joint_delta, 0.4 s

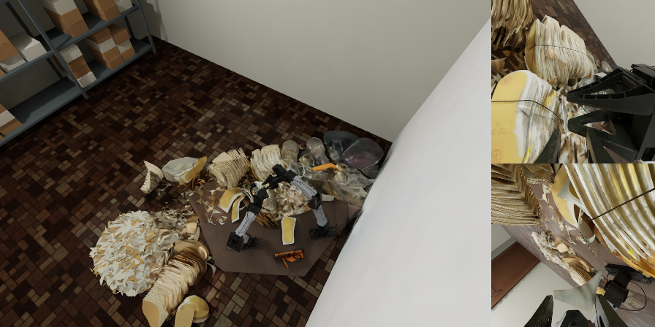R joints 41 123 131 -62 -34 88, 333 105 284, 1 75 -66, -58 -53 -62, 42. L joints -37 59 54 -20 -12 -50, 299 126 301, 83 -38 -41, -3 -76 65, 26. Camera -552 382 1973, 55 -8 -83, -15 -99 0

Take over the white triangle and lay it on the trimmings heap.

R500500500500500500495 L516549497543521508501
